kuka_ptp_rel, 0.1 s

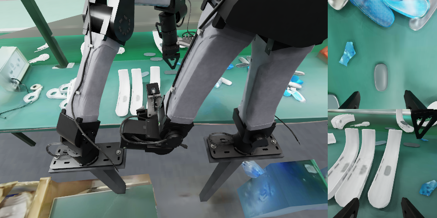R joints 92 101 31 -1 70 70, 145 33 53, 93 14 -34, 15 -99 -1, 62. L joints -34 136 120 -69 6 60, 389 -55 60, 0 -12 -99, -100 8 -1, 61. Camera -203 4 458, 64 -1 -77, -5 -100 -3

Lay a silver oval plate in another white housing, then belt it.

R: PTP_REL {A1 -0.04, A2 -0.01, A3 -0.04, A4 0.16, A5 -0.04, A6 -0.14}
R: GRIP(62.5)
L: PTP_REL {A1 -0.10, A2 0.53, A3 0.50, A4 -0.01, A5 -0.19, A6 -0.20}
L: GRIP(60.9)
